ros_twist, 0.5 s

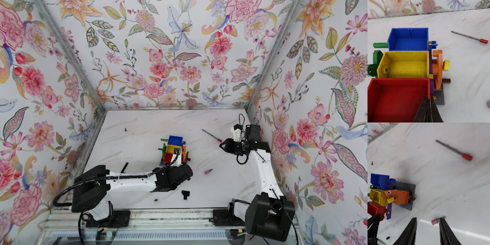R 300 -277 189, 50 43 -75, 0 -86 -50, 31. L 250 -34 129, 83 -15 -53, -18 -98 -1, 3. Camera -120 -61 901, 64 0 -77, -1 -100 0

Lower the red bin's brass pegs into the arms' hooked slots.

right_twist: {linear: {x: 0.000, y: 0.000, z: 0.000}, angular: {x: 0.00, y: 0.00, z: 0.00}}
right_gripper: {position: 0.031}
left_twist: {linear: {x: 0.005, y: 0.001, z: 0.002}, angular: {x: 0.00, y: 0.01, z: 0.02}}
left_gripper: {position: 0.000}
